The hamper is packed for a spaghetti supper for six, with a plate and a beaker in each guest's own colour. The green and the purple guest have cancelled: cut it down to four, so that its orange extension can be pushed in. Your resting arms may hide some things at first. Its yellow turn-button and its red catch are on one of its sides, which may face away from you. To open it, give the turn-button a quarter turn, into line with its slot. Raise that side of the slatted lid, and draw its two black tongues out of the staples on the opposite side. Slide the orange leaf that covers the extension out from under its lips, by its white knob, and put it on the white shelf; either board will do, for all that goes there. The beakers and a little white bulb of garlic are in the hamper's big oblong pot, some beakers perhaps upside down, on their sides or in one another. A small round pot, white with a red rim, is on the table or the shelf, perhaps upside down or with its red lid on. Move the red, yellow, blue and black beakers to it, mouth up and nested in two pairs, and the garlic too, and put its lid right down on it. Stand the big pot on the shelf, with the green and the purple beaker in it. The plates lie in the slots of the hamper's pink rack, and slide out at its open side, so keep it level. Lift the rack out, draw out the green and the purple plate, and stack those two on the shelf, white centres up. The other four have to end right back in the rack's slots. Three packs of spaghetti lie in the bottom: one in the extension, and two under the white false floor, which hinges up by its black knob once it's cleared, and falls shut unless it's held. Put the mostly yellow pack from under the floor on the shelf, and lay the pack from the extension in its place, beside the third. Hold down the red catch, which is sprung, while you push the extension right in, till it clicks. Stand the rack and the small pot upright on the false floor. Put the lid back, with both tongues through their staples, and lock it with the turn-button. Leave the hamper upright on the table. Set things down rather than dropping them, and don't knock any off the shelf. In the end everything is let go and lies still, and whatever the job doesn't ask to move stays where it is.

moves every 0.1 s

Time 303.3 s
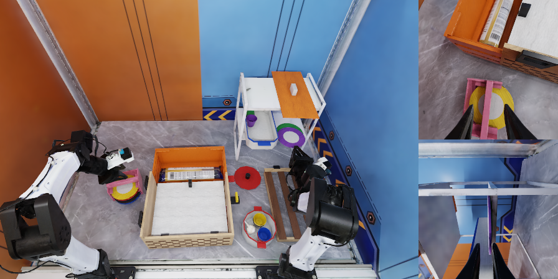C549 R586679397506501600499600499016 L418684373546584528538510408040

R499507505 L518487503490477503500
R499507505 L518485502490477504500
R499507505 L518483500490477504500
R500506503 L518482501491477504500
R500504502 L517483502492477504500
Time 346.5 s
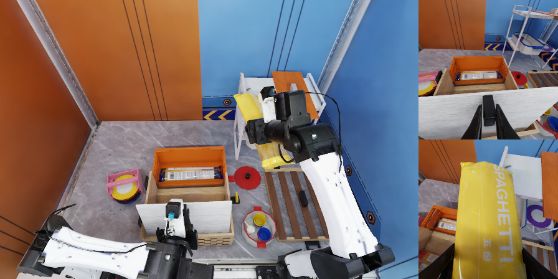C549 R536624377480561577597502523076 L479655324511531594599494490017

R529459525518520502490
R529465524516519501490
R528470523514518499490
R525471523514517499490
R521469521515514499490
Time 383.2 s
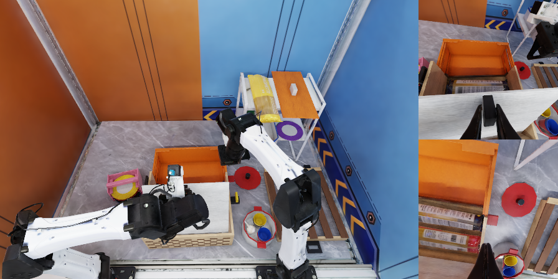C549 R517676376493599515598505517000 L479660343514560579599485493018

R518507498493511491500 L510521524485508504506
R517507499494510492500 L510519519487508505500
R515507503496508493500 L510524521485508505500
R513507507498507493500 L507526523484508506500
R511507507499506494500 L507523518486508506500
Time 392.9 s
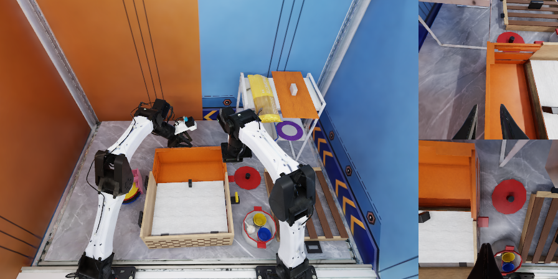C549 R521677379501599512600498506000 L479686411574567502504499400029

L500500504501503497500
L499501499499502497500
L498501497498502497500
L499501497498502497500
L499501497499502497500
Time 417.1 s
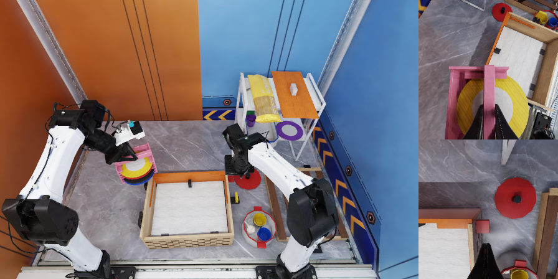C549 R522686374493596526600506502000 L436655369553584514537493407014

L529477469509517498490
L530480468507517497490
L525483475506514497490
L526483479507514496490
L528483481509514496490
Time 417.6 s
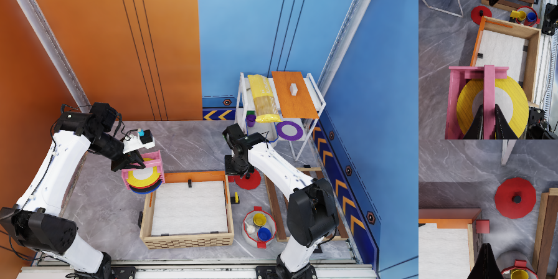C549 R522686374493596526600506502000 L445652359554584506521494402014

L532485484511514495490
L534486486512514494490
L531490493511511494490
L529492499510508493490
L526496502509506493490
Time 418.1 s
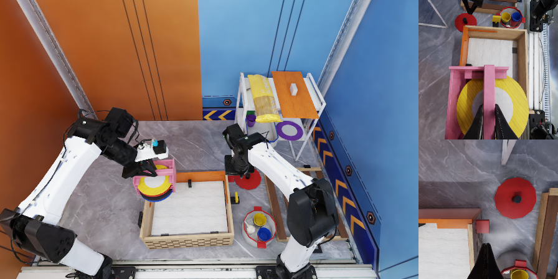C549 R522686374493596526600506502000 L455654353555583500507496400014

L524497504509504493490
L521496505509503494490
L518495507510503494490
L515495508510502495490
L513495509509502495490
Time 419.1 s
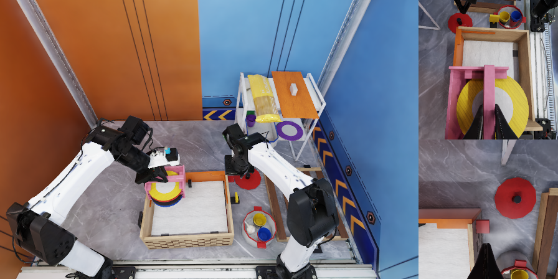C549 R522686374493596526600506502000 L462662352556583498504495400014

L505493504507502498490
L505495503505502498490
L505494503505502498490
L505492504506502497490
L505491504506502497490
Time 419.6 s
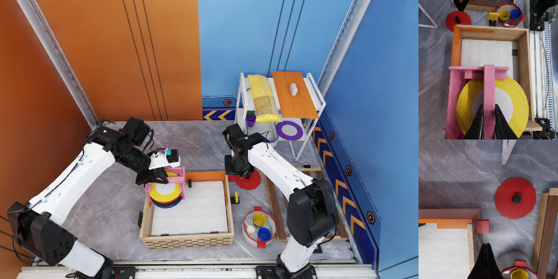C549 R522686374493596526600507502000 L462663352555584497504493400014

L504491504506502497490
L505490505507502497490
L505490505507502497490
L505490505506501497490
L503491504506501498490
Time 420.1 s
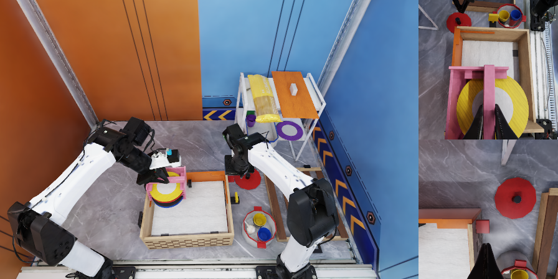C549 R522686374493596526600507502000 L463663352555583497503495400014

L502491503505501498490
L501492502504501498490
L501495502
L501497502
L501498502
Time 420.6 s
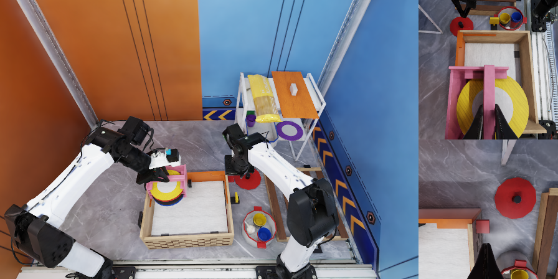C549 R522686374493596526600507502000 L463662352556583500503498400014

L500498501
L500498501
hold
hold
hold
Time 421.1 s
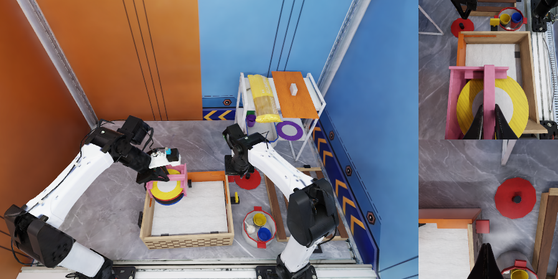C549 R522686374493596526600507502000 L463661353557582501502500400014

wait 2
L503508505502500499490
L506516510505500498490
L505527509504499498490
L503536505
L502536502
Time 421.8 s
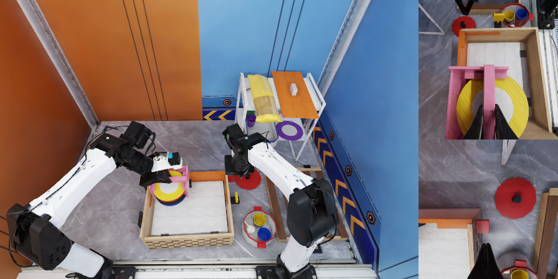C549 R522686374493596526600507502000 L464668354558582503502502400014

L502533502
L502529502
L502527501501499499490
L502525500
L502524499
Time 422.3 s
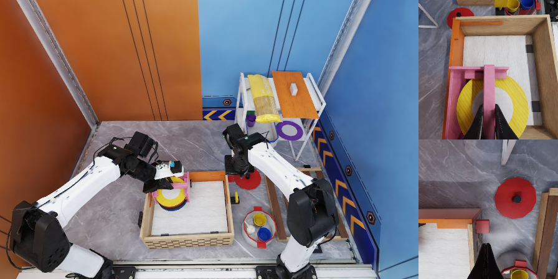C549 R522686374493596526600507502000 L464679355558581503502503400014

L501522498499499500490
L501520498
L501518498
L500519498
L500516497
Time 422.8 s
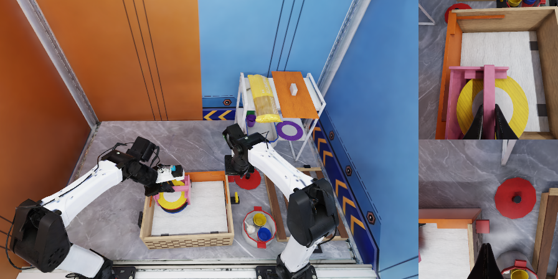C549 R522686374493596526600507502000 L465684355558581504502503400014

L500515496
L499515495497499501490
L499515495497499501490
L498515493496499502490
L498516492495499502490
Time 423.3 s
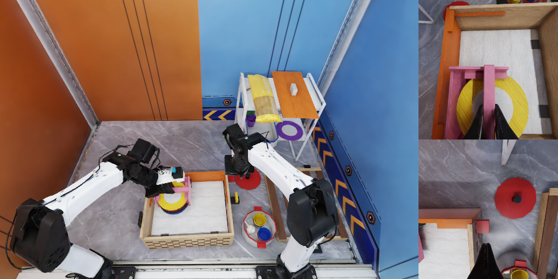C549 R522686374493596526600507502000 L465686354558581504502503400014

L497517491495499503490
L497516492495499502490
L497514493496499502490
L498513494496499502490
L498512495496499502490
L498512495496499502490
L498512495496499502490
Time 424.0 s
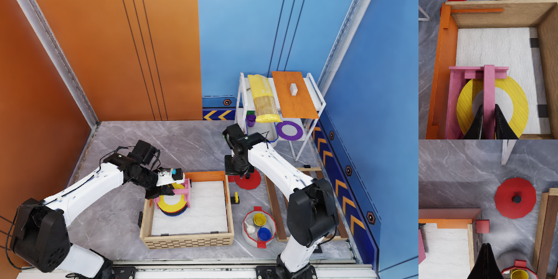C549 R522686374493596526600507502000 L464687353558582502502501400014

L498511495497499502490
L499508496497499501490
L499505499
L500503501
hold
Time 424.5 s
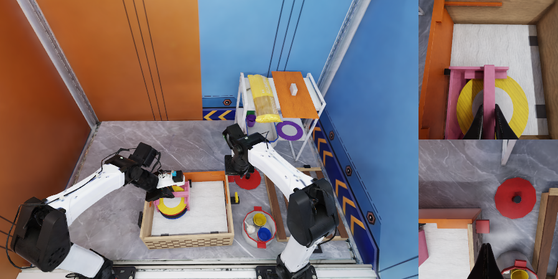C549 R522686374493596526600507502000 L464690352557582501503499400014

hold
hold
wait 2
L499500500500500501527
L499500500500500501527
L499500499500500501522
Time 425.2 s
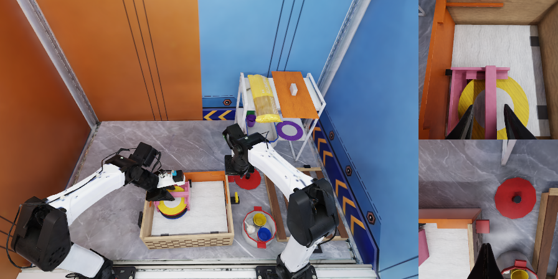C549 R522686374493596526600507502000 L464690353557582501503499400040

L499500498
L498500498
L498500498
L499500498
L499500498
L499500499
L498500499
hold
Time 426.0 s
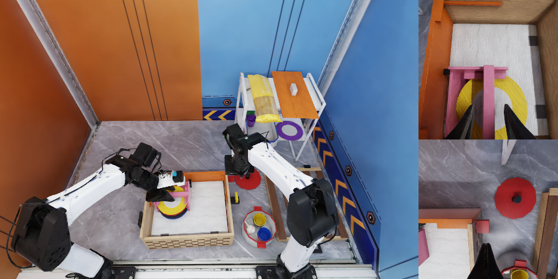C549 R522686374493596526600507502000 L464690352557582500503498400040

hold
hold
hold
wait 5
R505501496502494501520 L501489501504500498500
R509503491504488501520 L501479501507500496500
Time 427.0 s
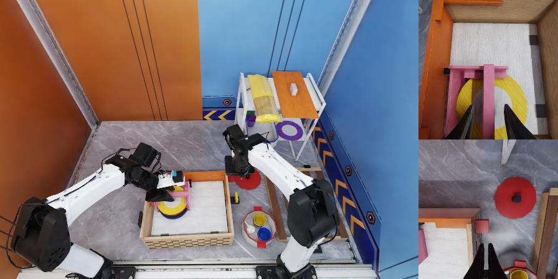C549 R523687373493596526600506504012 L464689352557582501503500400040

R517505480503485500514 L501472501510500495500
R521504476502484500500 L501470502510500495500
R522505473501484499500 L501472502509500495500
R514504482500487499500 L501482502506500497500
R515506481500487499500 L493487503503494498500
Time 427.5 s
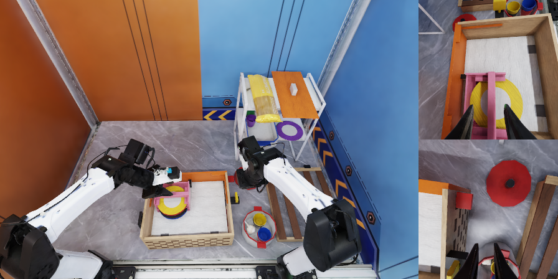C549 R532690363491596525598505517020 L464679352561578511503511401040

R518508478500487499500 L486489505502488498500
R519509476500489498500 L484491505501486498500
R520506477501488498500 L479495505499483499500
R519506478501487499500 L476503505497481499500
R522509476500488498500 L473508506496479500500
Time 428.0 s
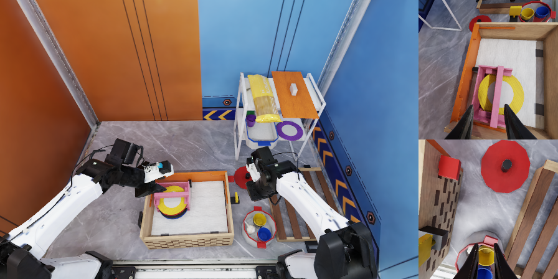C549 R541693353490597524596502529020 L457673354560576524521514403040

R521509476499488498500 L472507506496479499500
R517507478499488498500 L473504507497479499500
R516508479498489499500 L472503507498478499500
R514508479498490499500 L472504507498478499500
R512508480497491499500 L472504507498478498500
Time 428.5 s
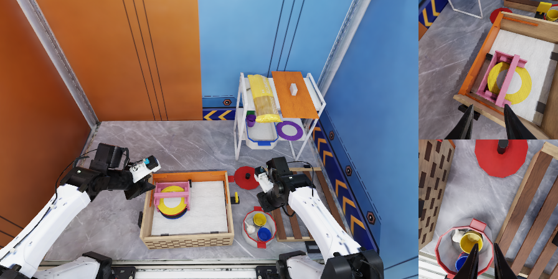C549 R549695346490596525593500537020 L448671355554576537543512411040

R510507482497491499500 L472504508497478498500
R508506484497492500500 L472505508497479498500
R507506485497493500500 L473505507497479498500
R506505485497493500500 L472506506497479499500
R505505487497493500500 L472506505497479499500
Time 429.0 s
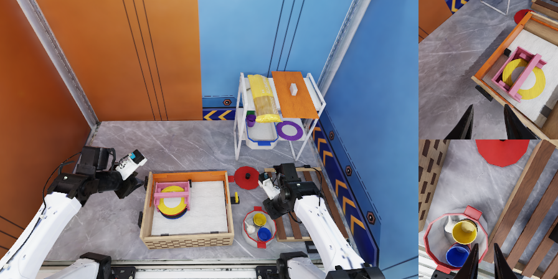C549 R553696341491596525590498544020 L436669358544575550567510426040

R504505487497494501500 L472506506497478498500
R503505489496496501500 L471507505496478498500
R502505489496498502500 L471507505496478498500
R500504491496498502500 L471506505496478498500
R499504493497499502500 L471506505497478498500
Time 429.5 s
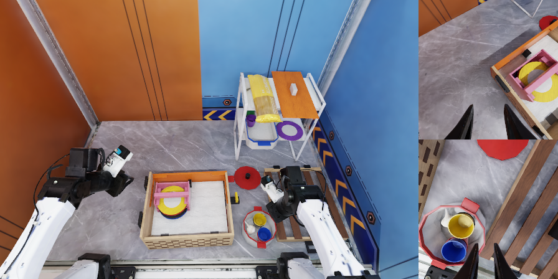C549 R556697338490597524589498545020 L426668360531575558584507446040

R498503494497498502500 L471504505497478498500
R498503495497499502500 L470503506498478499500
R498503495497499501500 L470503506498478499500
R497503495497499501500 L470500506498478499500
R497503496497499501500 L470498507499478498500
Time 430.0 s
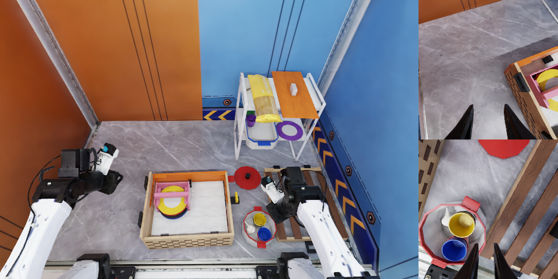C549 R555698338490597524589498545020 L416668361517577562595504469040

R498502497497499501500 L469495507500478498500
R499502498 L470494509501478498500
L470494509500479499500
L473496509500480499500
L474497508500481499500
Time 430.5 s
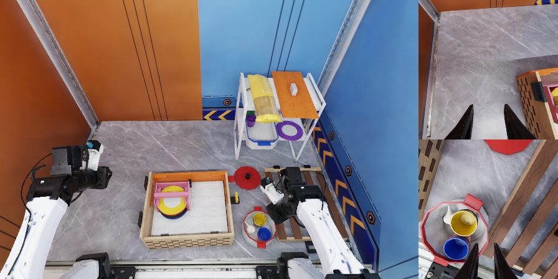C549 R555698337489597521589500546020 L406666363504577564600501492040

L477497507500483499500
L479497507500485499500
L484497507501489500500
L486498507501490500500
L486498506500491499500
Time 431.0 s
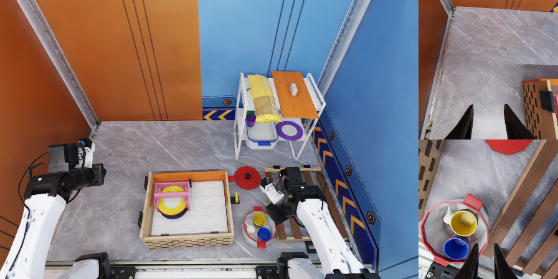C549 R555698337489597521589500546020 L401665364496577563600500506040

L488498506501492500500
L487498507501492500500
L488499506501493500500
L488498507501493500500
L488497508501494501500
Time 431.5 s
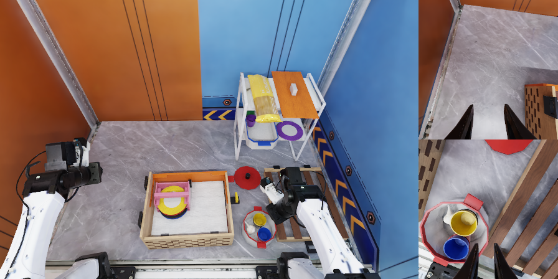C549 R555698337489597521589500546020 L398665364493578563599499513040

L491498507501496501500
L492499506501497501500
L493500505500497501500
L494499505
L495499505
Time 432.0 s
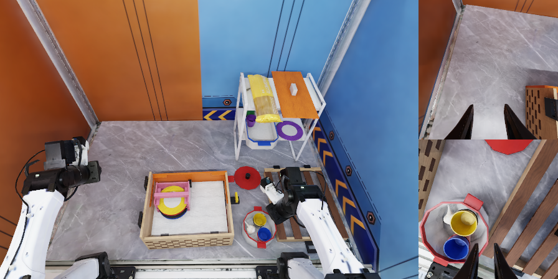C549 R555698337489597521589500546020 L397665365492578562599499514040

L495500505
L496500504
L497499504
L498498503
L498498503
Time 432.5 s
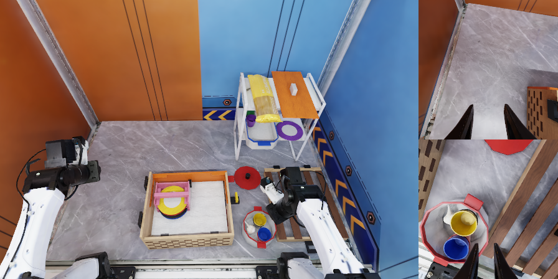C549 R555698337489597521589500546020 L396665365490578561599500516040

L499497503
L499498502
hold
hold
hold
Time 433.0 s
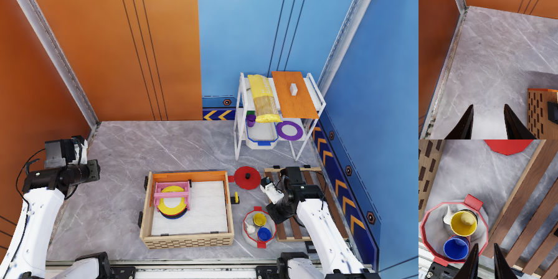C549 R555698337489597521589500546020 L396665366490578562599500517040

hold
R500505505503500500500
R501510510505500500500
R501516509505500500500
R501522504
R501523500
R501521500500501500500
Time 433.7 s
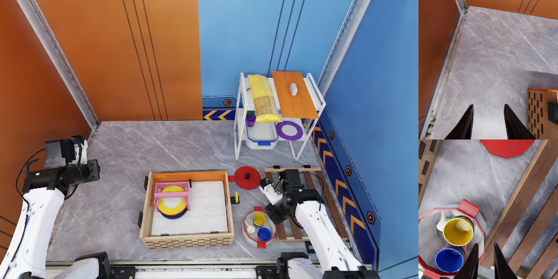C549 R555702339489596525588498547020 L396665366490577562599500517040

R501518500
R501517500
R501517498
R501517497
R501514497
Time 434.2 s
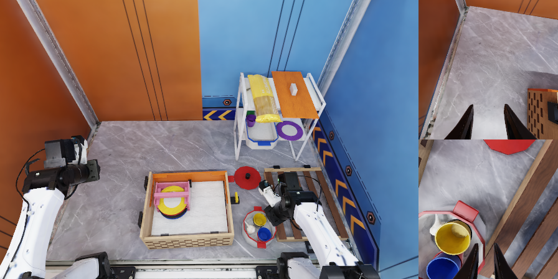C549 R555706339489596525588498547020 L396665366490577562599500517040

R501513495498501500500
R501512493497501500500
R501514490495501500500
R501513490496501500500
R501511492497501500500
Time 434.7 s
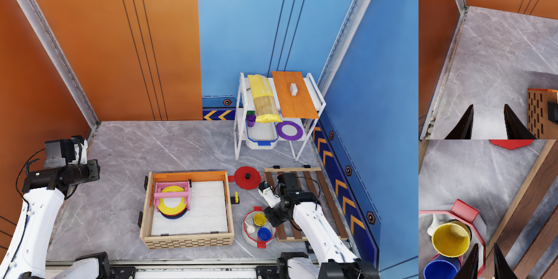C549 R555708339489597523588499547020 L396665366490577562599500517040

R501510493
R501509494
R501509494
R501508494
R501506495
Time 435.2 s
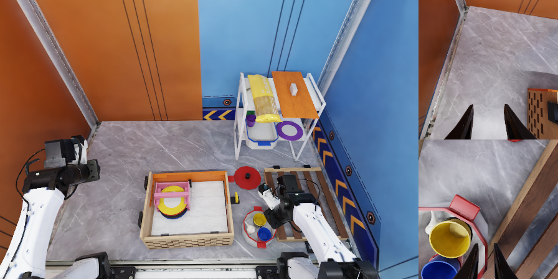C549 R555710337489597522588500547020 L396664366490577562599500517040

R501503498
hold
hold
hold
hold
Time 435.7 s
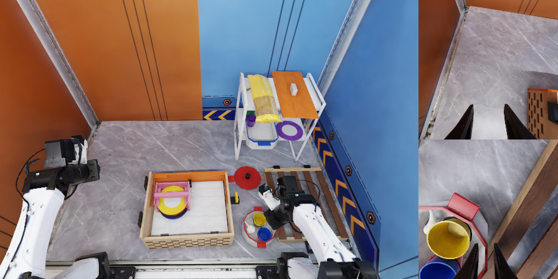C549 R555710337489597522589500546020 L396664366490577562599500517040

R500500500500500500481
R500500499499500500481
R500500500499500500494
hold
hold
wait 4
